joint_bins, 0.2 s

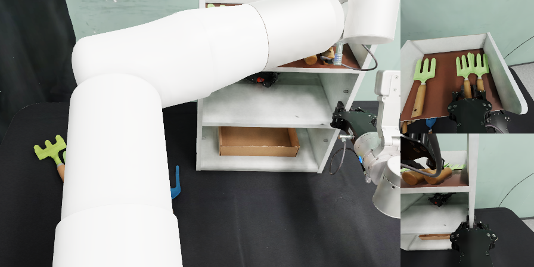R joints 11 13 -27 -111 24 33 -38, 553 -149 216, 98 -5 -21, -5 -100 0, 11. L joints -103 6 93 -75 -136 21 71, 604 -52 347, 77 -5 -64, -10 -99 -4, 29. Camera 0 197 719, 69 -5 -72, -4 -100 3

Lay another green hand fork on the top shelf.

128 128 128 128 128 128 128 0 120 144 123 97 126 123 139 133
